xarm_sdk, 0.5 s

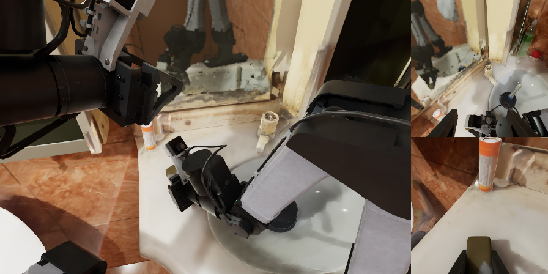R 252 102 30, 64 59 -50, 67 -74 -2, 26. L 207 93 338, 70 -59 -40, -64 -77 0, 59. Camera -84 22 543, 67 2 -74, 2 -100 0
right.set_servo_cartesian([251.8, 101.7, 29.5, -178.2, -60.0, 40.6])
right.set_gripper_position(236)
left.set_servo_cartesian([206.9, 93.0, 338.5, 179.6, -66.2, -39.4])
left.set_gripper_position(544)

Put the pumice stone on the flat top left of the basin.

right.set_servo_cartesian([251.0, 99.4, 20.2, -180.6, -59.3, 42.6])
right.set_gripper_position(180)
left.set_servo_cartesian([207.0, 92.9, 338.2, 179.7, -66.1, -39.5])
left.set_gripper_position(552)
